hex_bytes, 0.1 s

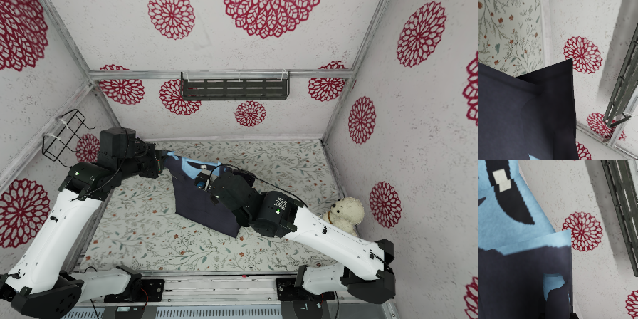R -20 495 370, -22 38 90, 33 -84 43, 11. L -236 494 448, 33 54 78, -2 -82 57, 11. Camera 875, 0 76 65, 100 0 0

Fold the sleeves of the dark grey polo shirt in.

82789F7F87BC8057E9FFF7DD89A7EA7B880B803FFF
